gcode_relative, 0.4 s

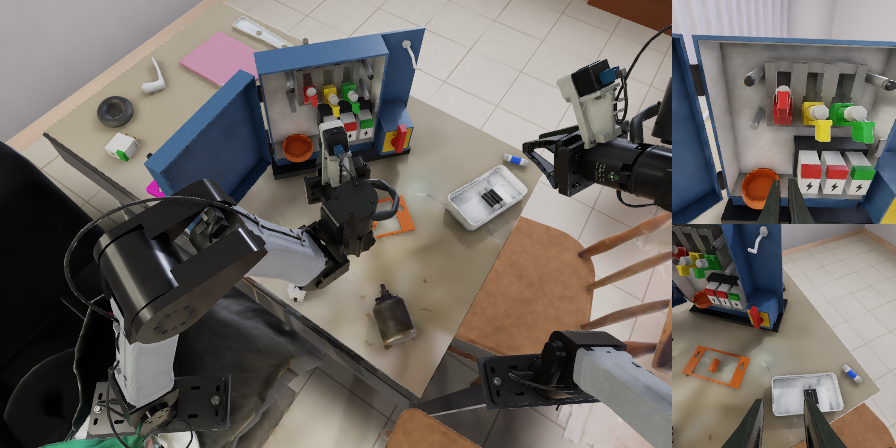R 283 -264 251, 74 35 -58, 43 -90 0, 30. L 368 34 165, 98 20 1, 19 -98 4, 7. Camera -60 53 693, 46 -5 -88, -6 -100 2

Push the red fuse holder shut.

T1 G91 G1 X0.0 Y0.0 Z0.0 A0.0 B0.0 C0.0 S30.4
T2 G91 G1 X0.3 Y0.2 Z0.3 A-0.1 B0.1 C0.0 S6.7
